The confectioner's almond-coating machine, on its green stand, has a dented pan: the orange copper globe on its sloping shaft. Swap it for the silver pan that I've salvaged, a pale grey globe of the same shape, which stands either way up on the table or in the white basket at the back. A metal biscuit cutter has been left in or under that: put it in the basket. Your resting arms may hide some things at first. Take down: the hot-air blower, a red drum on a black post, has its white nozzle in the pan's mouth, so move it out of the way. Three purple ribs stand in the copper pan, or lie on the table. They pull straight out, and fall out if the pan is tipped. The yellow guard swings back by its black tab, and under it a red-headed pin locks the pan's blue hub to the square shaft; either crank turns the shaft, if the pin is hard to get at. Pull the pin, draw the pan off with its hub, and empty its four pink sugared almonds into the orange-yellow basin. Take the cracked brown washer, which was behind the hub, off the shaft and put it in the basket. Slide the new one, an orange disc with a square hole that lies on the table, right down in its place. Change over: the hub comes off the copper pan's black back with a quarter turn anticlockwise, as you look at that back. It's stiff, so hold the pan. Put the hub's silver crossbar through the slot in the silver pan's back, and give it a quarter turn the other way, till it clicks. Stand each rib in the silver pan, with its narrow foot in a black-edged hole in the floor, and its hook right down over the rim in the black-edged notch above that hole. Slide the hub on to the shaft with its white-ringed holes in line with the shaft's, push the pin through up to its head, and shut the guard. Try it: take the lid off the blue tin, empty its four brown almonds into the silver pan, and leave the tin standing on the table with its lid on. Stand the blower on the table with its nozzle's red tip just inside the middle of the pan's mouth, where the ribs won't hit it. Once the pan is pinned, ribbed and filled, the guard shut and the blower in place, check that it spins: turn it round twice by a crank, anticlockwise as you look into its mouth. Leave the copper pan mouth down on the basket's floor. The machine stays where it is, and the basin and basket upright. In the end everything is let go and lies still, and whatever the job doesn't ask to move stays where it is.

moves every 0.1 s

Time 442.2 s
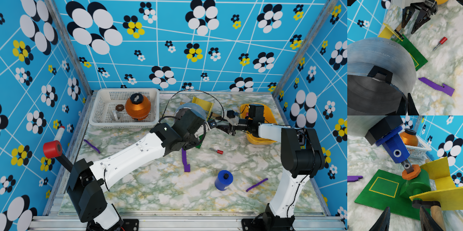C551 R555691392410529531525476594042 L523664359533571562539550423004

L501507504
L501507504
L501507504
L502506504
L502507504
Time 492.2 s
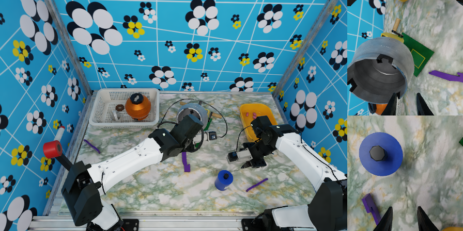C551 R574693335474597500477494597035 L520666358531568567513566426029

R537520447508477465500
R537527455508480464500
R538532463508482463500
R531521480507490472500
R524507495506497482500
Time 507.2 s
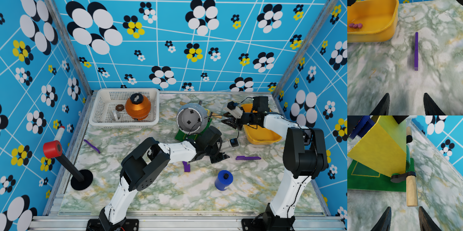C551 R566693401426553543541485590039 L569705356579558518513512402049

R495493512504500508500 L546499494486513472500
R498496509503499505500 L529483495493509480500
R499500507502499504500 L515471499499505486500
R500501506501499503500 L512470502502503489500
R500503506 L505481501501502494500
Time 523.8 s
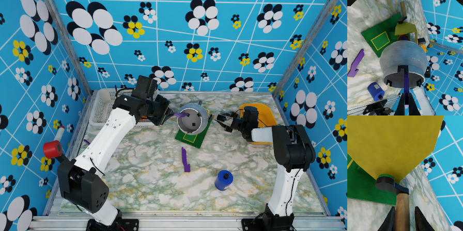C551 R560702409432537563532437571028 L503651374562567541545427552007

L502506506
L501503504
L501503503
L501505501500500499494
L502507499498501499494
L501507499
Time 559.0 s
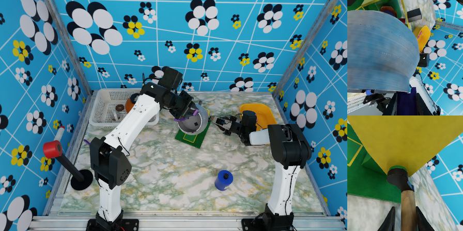C551 R560707408432536564533438571029 L526652377570568522553430548027

L499502500500498502490
L499501499498499502490
L498500499497501501490
L498500500496502499490
L499502499498504498490
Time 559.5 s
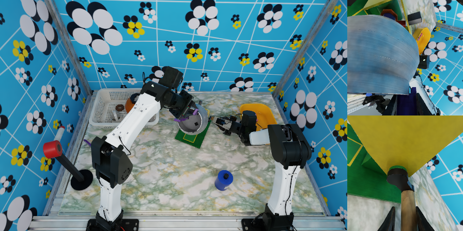C551 R560707408432536564533438571029 L526652378569569522553431549027

L500504498500504496490
L501504498502503497490
L502504497503501498490
L501500496502499501490
L501499497501498503490
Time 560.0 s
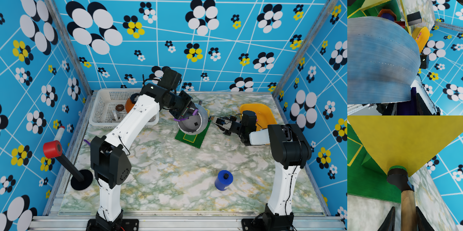C551 R560707408432536564533438571029 L526654379571567522552429547027

L500499498499498503490
L501500498497499503490
L501503501498500501490
L500505502500501499490
L500506504502502498490
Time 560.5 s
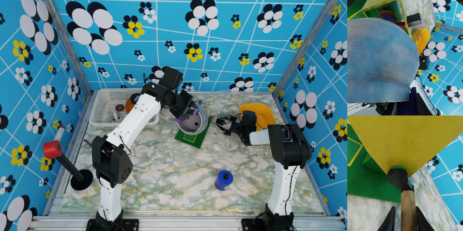C551 R560707408432536564533438571029 L526653379570568522553430548027

L502506503501500500490
L502506503501498502490
L503506503499499503490
L504506503496499503490
L502507505496501502490
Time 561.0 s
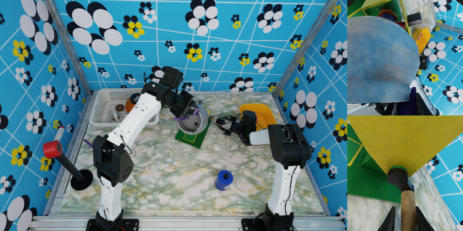C551 R560707408432536564533438571029 L527653379570568521553431550028

L500509506496503501490
L500511506499503499490
L502512505501504497490
L503513503502502498490
L504514503503500500490
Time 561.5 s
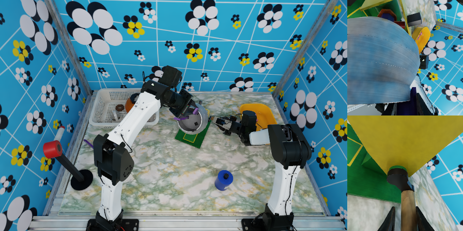C551 R560707408432536564533438571029 L526653380571568520552431550028

L505513503
L504513505
L503511503
L501510500501500502490
L500509498
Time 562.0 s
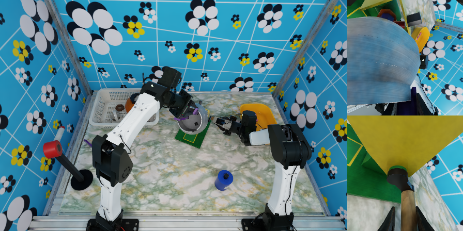C551 R560707408432536564533438571029 L526653379572567520551430549028

L499508496500500503490
L499508497
L499508497
L499505498
L498503499501500502490
L498501500
L498501500
L498501500
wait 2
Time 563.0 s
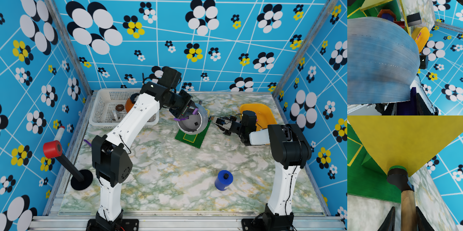C551 R560707408432536564533438571029 L526653379571567521552430549028

hold
hold
hold
hold
hold
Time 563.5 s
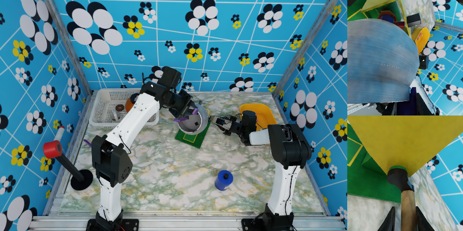C551 R560707408432536564533438571029 L526653379571567521552430548028

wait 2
L500502500500499500514
L500503499500499499511
L494494488498498499510
L490484475496498497500
L472477465499496501500
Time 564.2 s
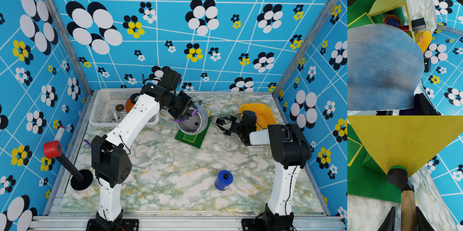C551 R560707408432536564533438571029 L524655379569569523553431549038

L455473457502494506500
L435492460505491515500
L423512468507488522500
L416534481508486528500
L416544490510485530500
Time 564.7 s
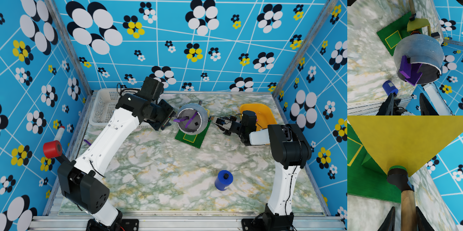C551 R560707408432536564533438571029 L500655366548579537561439551038

L418546495511486532506
L419543499513486532506
L419539502515486532506
L419538504515485533500
L418537504515485533500
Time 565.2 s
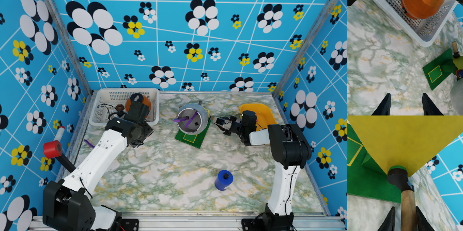C551 R560707408432536564533438571029 L469676363504586550573463557046

L419536505516485534500
L418535505516484534500
L419532505516484534500
L419530506516484535500
L419529505516484536500
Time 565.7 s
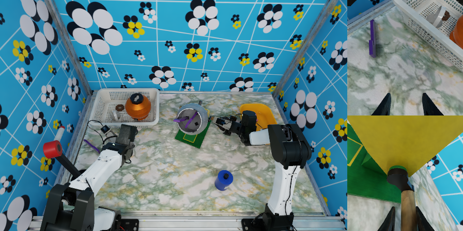C551 R560707408432536564533438571028 L438697361459572555572489568046

L420527504516483536500
L420526504516483536500
L446507507515488526500
L471487511516494516500
L489474515516498508500
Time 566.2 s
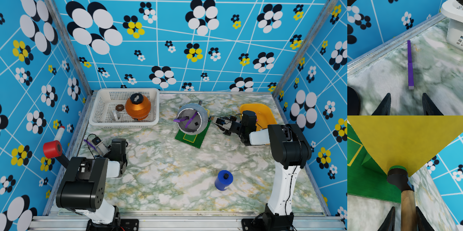C551 R560707408432536564533438571028 L415709360429549551562507578046

L495480509512499504500
L498490503506500501500
L499493502504500500500
L500496500
L500497500
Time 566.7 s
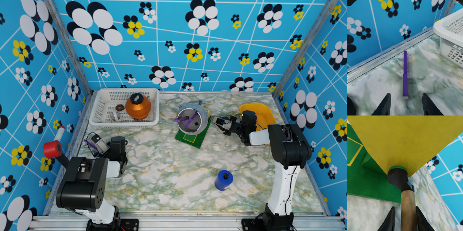C551 R560707408432536564533438571028 L415706363428544554562503579046

L500497500
L500497500
L500497500
L499497499
L499497499
L500498499
L500498499
L500498499
L500498499
L500498499
L500498499
L500498499
L500498499
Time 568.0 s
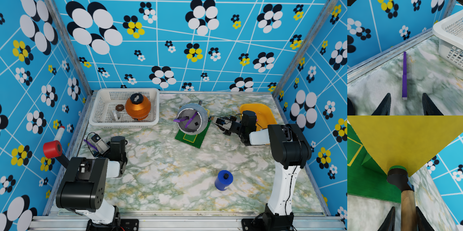C551 R560707408432536564533438571028 L415706363428543555562503579046

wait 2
L500502498
L500502498
L500502498
L500502498
L500502498
L500502498
L500502499
hold
L497509499499500499500
L494517498
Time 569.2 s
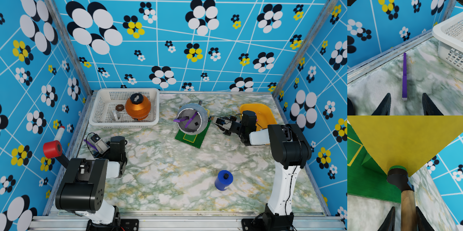C551 R560707408432536564533438571028 L415705363428542555561501579046

L494517498
L494520501497501499500
L495517505498502499500
L496515506498503499500
L497515506498503499500
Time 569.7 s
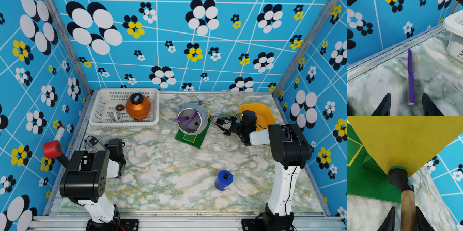C551 R560707408432536564533438571028 L412710362427543553560501580046

L498513506499503499500
L498514505498503499500
L498514504498503500500
L499511503498503500500
L500510503498503500500
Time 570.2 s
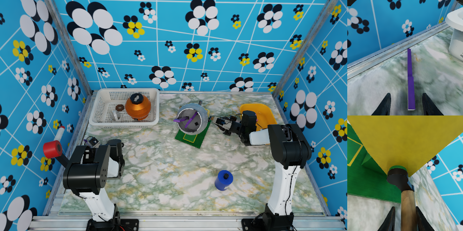C551 R560707408432536564533438571028 L411713364428542554560501580046

L501508502498502499500
L501508501497502499500
L501509500497502499500
L501507503498502499500
L501505505
L501505505
L501505505
L501505505
L501505504
L501506504
L501506504
L501506504
L501506504
L501506504
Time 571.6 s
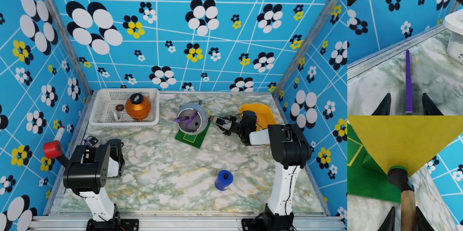C551 R560707408432536564533438571028 L411712365428542555561500579046

L500506503
L500505501
L500503500
L500502500
hold
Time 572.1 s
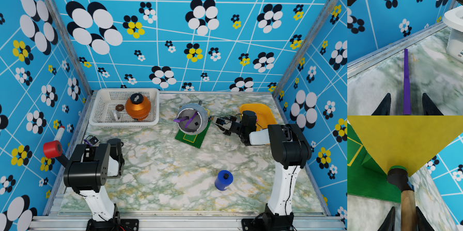C551 R560707408432536564533438571028 L411713365429543556562500579046

hold
R499495502500500499500 L500502499499500501460
R497490504501500498500 L499503499498500502460
R498493502 L499502499499500502474
R499493502502500499500 L499501499499499501492
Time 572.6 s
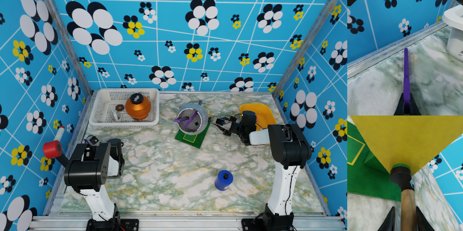C551 R560708407432538563533439572028 L411714365429543556562501578008

R500493502502500499481 L499501499499499501493
R499492502502500499481 L499501498499499501493
R499493501502500499490 L499501498
R499493501502500499490 L499501498
R499493501502500499490 L499501498
